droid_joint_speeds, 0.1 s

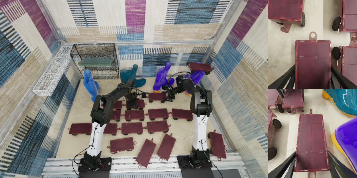R joints -1 137 109 -57 -46 -86, 476 -194 44, 6 71 -70, 100 -7 2, 75. L joints -26 131 105 -51 22 59, 414 36 39, 1 -43 -90, -100 -5 1, 75. Camera -114 57 879, 63 0 -78, -2 -100 -2

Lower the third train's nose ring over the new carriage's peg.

[-0.01, -0.17, 0.11, -0.16, -0.04, 0.01, 0.31, 0.00, -0.03, 0.07, -0.09, 0.00, 0.00, 0.25]
